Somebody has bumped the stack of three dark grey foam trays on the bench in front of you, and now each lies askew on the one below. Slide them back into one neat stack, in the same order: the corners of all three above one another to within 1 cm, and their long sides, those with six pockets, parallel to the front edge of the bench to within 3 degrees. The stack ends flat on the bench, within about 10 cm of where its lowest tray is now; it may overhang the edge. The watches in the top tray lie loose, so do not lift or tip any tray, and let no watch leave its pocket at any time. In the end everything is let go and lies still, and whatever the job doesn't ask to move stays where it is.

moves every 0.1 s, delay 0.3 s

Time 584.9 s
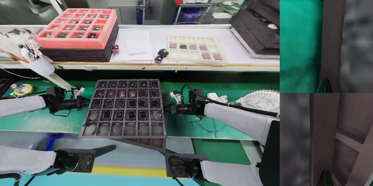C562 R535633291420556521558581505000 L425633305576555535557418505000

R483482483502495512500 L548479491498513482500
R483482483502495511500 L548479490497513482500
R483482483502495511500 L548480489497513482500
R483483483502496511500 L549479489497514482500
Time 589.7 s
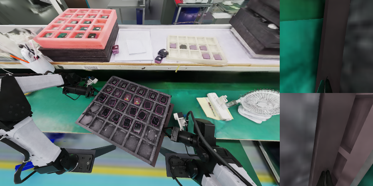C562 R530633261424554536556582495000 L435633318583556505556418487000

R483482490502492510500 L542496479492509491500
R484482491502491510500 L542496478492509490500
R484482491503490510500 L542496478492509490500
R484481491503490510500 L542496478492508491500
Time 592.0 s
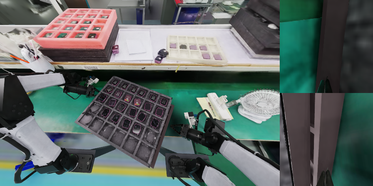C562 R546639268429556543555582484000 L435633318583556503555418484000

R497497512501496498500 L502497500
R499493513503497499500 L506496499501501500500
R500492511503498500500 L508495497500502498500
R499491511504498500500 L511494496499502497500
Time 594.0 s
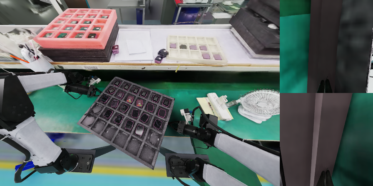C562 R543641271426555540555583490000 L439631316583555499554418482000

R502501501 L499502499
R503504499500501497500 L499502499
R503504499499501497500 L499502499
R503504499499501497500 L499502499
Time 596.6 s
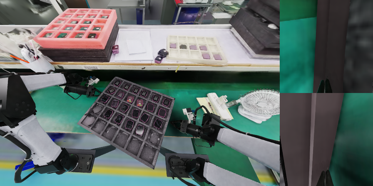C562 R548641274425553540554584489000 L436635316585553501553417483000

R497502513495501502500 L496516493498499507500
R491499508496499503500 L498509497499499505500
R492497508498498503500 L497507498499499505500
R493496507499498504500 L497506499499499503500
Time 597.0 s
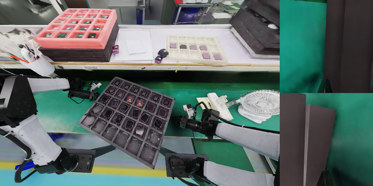C562 R550643279427555541556582489000 L438641314584555501554418481000

R494494506500498505500 L497505499
R493493505500498506500 L500504498499499501500
R492492506500498507500 L503503497498500500500
R491491505501498507500 L505502497498500499500
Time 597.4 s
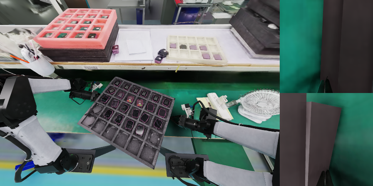C562 R548643279426554539555583489000 L440641313584555500554418481000

R489490505501497508500 L507501497498501498500
R489489504501497509500 L508501496498501498500
R489489504501497508500 L508501497498501498500
R489489504501497508500 L508501496498501498500
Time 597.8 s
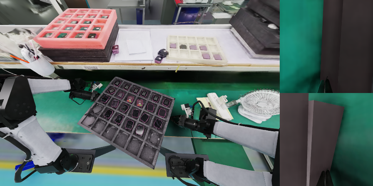C562 R547643279425554539554583489000 L440641313584555501554418481000

R489489505501497508500 L508501496498501498500
R489489505501497508500 L508501496498501498500
R489489505501497508500 L508501496498501498500
R489489505501497508500 L508501497498501498500
R489489504501497508500 L508501497498501498500
R489489505502497508500 L508501496498501498500
R486485510503494511500 L505503490496498498500
R482481516504491514500 L501505484495495497500
R481482526504489513500 L498504478494492497500
R480482532505487512500 L496504474493489496500
R479483534505487511500 L497503473492488496500
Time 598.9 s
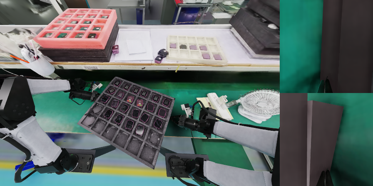C562 R547643280424553538552584488000 L439641312583555504555419480000

R478484533505488511500 L498502472491487495500
R475485532504488511500 L499502472491486494500
R473485531503488511500 L499502472491486494500
R471486531503488511500 L500502471490486494500
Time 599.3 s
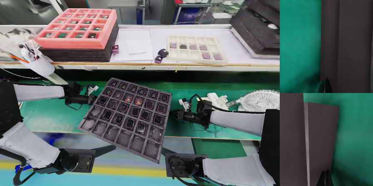C562 R547643288421552532552585491000 L436641308582555514557419484000

R470486528502488511500 L502502472490488494500
R471486519501490512500 L504502477490491493500
R471487516501491512500 L505502480491494493500
R470487513501491512500 L506502481493496493500
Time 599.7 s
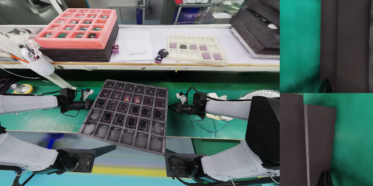C562 R545643300419552527553585495000 L432640301578555528559420493000

R469487513501491512500 L506502481494497493500
R469487511500491511500 L506502483495498493500
R470487508500491511500 L506502485495499493500
R470488507500491511500 L507501486496499493500
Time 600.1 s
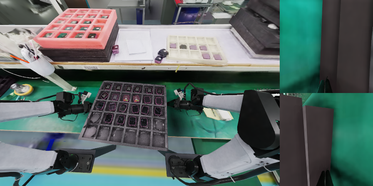C562 R544643304418552525553585497000 L432640298577556531559419499000

R469488506500491512500 L507501485496499493500
R468488506500491512500 L506501485496499494500
R468488505500491512500 L506501486496500494500
R469488503500492512500 L507501488496500494500
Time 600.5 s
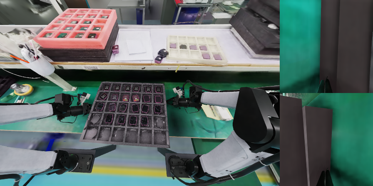C562 R543643307418552523553585498000 L431640296577556532559419500000

R470488500500492511500 L507501490496500493500
R470488499500493511500 L507501491496500493500
R470488498500493512500 L507501491496500493500
R470488498500493512500 L507501491496500493500
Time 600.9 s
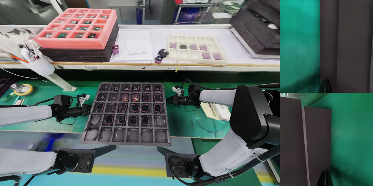C562 R543643309417552522553585499000 L431640295576556533559419501000

R470488498500493512500 L507501491496500493500
R471488498499493512500 L507501491496500493500
R470488498499493512500 L507501491496501493500
R485493500499496506500 L496506497496498499500
R499498502499499501500 L484512502497496504500
R503499503500500500500 L482513504497496506500
R506501504499500501500 L475513506497496505500
R510502504498501502500 L469513508497496505500
R504492502500500500500 L471508525499497505500
R497482499503499497500 L476500540501499506500
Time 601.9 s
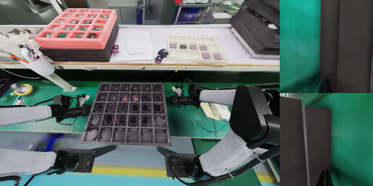C562 R543643309417552522553585499000 L431641294577556532558419503000

R495481499503499497500 L481500536501499506500
R491476499504499497500 L486500534499498506500
R487480497501499497500 L491500532497498506500
R486483495499500497500 L491500533496497506500
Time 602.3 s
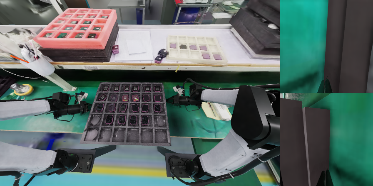C562 R544641309418553522554584499000 L427639300577556531558419504000

R490488497 L487504526496496506500
R488495499497499501500 L491510515496497504500
R485501500495498503500 L496513508496499503500
R486502500496497503500 L496513506496499503500
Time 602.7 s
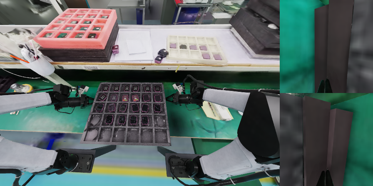C562 R541634309420555523557582504000 L428634309577556530558419501000

R486500500496497504500 L496510507497499502500
R483498499497496506500 L498508506497499501500
R480497498497495507500 L500507506498500500500
R478495498497495508500 L502506505498500499500
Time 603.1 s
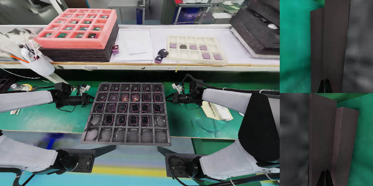C562 R540634309419555523557582504000 L430634309578556528558418502000

R476494497497494509500 L505504504498501497500
R473492496497494510500 L508503503498502496500
R472492495497493511500 L509502503498502496500
R472492495497493510500 L508502504498502496500
R472492495497493510500 L508503504499502496500
R472492495497493510500 L508502504499502496500
R473492495497493510500 L508502504499502496500
R473492495497493510500 L509502503498502496500
R473492496497493510500 L509503503498502496500
R473492496497493510500 L508502504498502496500
R473492496497493510500 L508502504499502496500
R476489493498495511500 L516501502498504494500
R479487491498496512500 L523499499498506492500
R481486488498496512500 L528498498497508491500
R482484486498497512500 L531498496497509490500
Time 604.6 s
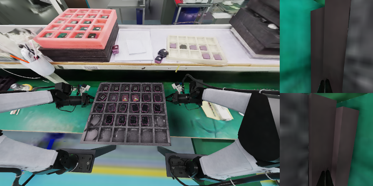C562 R540634309419555522557582503000 L430634309578556528558418502000

R483483486499497512500 L533497495497509488500
R480483486499496512500 L532497493497508487500
R480483487499496512500 L532497494497508487500
R481483487499496513500 L532497494497509488500
R482483487499497513500 L534497494497509488500
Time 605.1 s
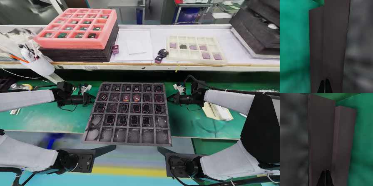C562 R542634308420554525556583501000 L432634309579557525558419501000

R482483487499497513500 L534497494497509488500
R480483488499496512500 L531497494497508488500
R476483489499495513500 L528496494497507488500
R474483490500494513500 L526497495496507488500
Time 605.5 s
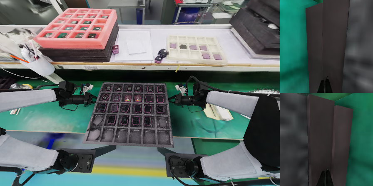C562 R545634307421554527556583499000 L435634309579556523558419499000

R474483490499494513500 L526497495496506488500
R474483490499494513500 L526497495497506488500
R474483490499494513500 L526497494497506488500
R474483490499494513500 L526497493496506488500
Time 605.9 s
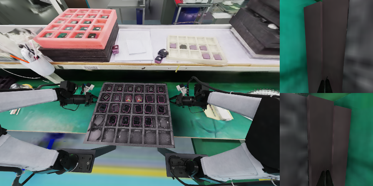C562 R545634306421555528557582499000 L435634309580556522558419499000

R474483490499494513500 L526497493496506488500
R476483489499495513500 L526498491496507489500
R477484489499495513500 L527498488496507490500
R478484488499496512500 L527499486496507490500
R477484488499495512500 L526499485496507491500
R477485489499495512500 L526499485496506491500
R476484490499495513500 L525499486496506491500
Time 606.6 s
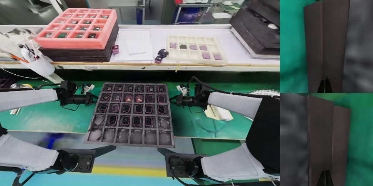C562 R546634306421554529556583499000 L436634309580556522558418499000

R476484490499495513500 L524500486495506491500
R476484489498495513500 L524500486495506490500
R475485489498494513500 L524499486495506490500
R476484490499494513500 L524499486495506490500
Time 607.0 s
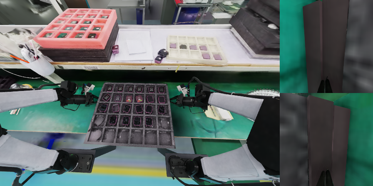C562 R546634306421555529557582499000 L436634309580556522558419498000

R476484491499495512500 L524499486495506490500
R476484491499495512500 L524499486495506491500
R483488493499496510500 L513504491496504495500
R490492495498498507500 L502508496497501499500
R496496498498499504500 L491512501497499503500
R503499501498500501500 L481516506498496508500
R513500502 L471517507497496507500
R523501504499501502500 L461518507497496506500
R525499505501500499500 L460514507499498508500
R521495503503498497500 L463507508503500510500
R519488495503495493500 L465497501505502513500
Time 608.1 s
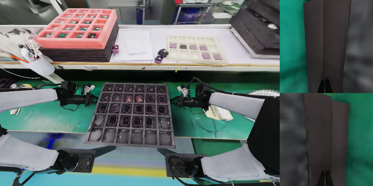C562 R547634305421555527556583496000 L435634307580557520558418501000

R522485489504493490500 L462492494506503515500
R525480483506493487500 L460485488508504517500
R524475481509492486500 L460481486510505519500
R518478486509493487500 L464487491509504517500
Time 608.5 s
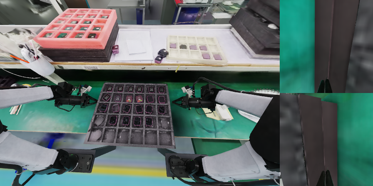C562 R554633301421557524557582493000 L430633304580558516558419504000

R515480483507493488500 L466490487508504517500
R512480476504494489500 L468491480505503516500
R512478471504494489500 L468488475505503516500
R510480469504495490500 L470490472504503515500
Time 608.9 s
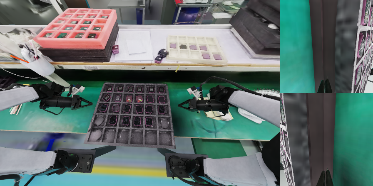C562 R559627294426564522565576499000 L425624297576563516564423497000

R506484465502495492500 L473495469502504514500
R504487465501495493500 L474498468501504514500
R503488468501495493500 L475499471500503513500
R503491475500496494500 L477502477500502512500
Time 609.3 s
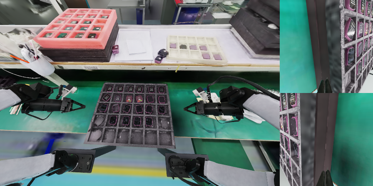C562 R563619284432570521572569504000 L421615288572567517569428490000

R502493478500497495500 L478504480499502511500
R501495481499497497500 L480506481498502510500
R500495482499498498500 L481506483498501510500
R500496485499498498500 L481507485498501509500
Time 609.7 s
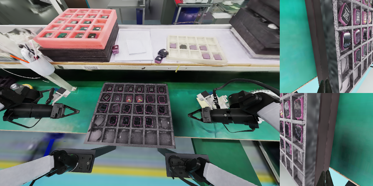C562 R564615275436574520576564508000 L419611280569570517572432486000

R499496486 L482507486497500509500
R499496487 L482508487497500508500
R499497487499499499500 L482508487497500508500
R499497488 L482508488496500508500
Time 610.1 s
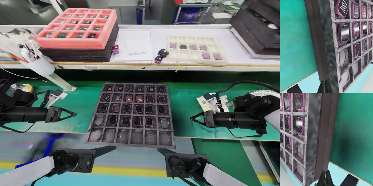C562 R564613272437575519578562509000 L419609277568572517574434484000

R499497489498499499500 L483508489496500508500
R499498492 L483509491496500507500
R499499494 L483510494496500507500
R499499495 L484511495496499507500
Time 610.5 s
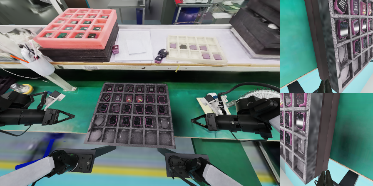C562 R564612269438576519578561510000 L418608274567572517574435484000

R499499496 L484511495496499506500
R499499496 L484511495496499506500
R499499496 L487510496496500506500
R500499497 L491508497496501504500
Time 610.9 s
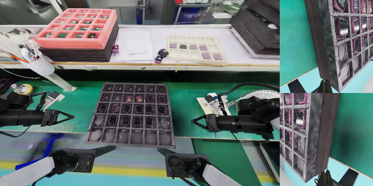C562 R564612268438577518579561510000 L418608273566573517575436483000

L494506498497500502500
L496503500
L498501501
hold
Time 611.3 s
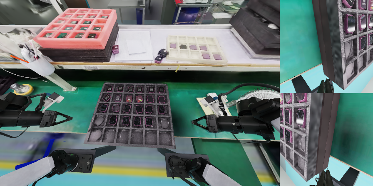C562 R564611267438577517579561509000 L415610272563576514578439485000

hold
hold
hold
R500500501500500500540 L500499501501500500540
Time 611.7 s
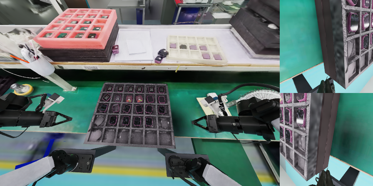C562 R564611267438577517579561509000 L414610271563577513578439486000

R500500501500500500540 L500499501501500500540
R500500500500500500540 L500499501501500500540
R500500500500500500540 L500499501501500500540
R500500501500500500540 L500499501501500500540
R500500500500500500524 L501499500501500500523
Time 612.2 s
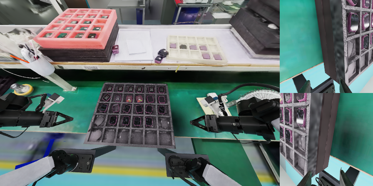C562 R564611267438577517578561509043 L414610272563577514578439486044

R500500500500500500509 L501499500500500500508
hold
hold
hold
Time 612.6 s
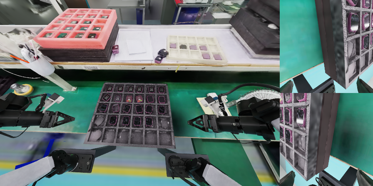C562 R564611267438577517578561509091 L414611272562577514578439486091

hold
hold
hold
hold
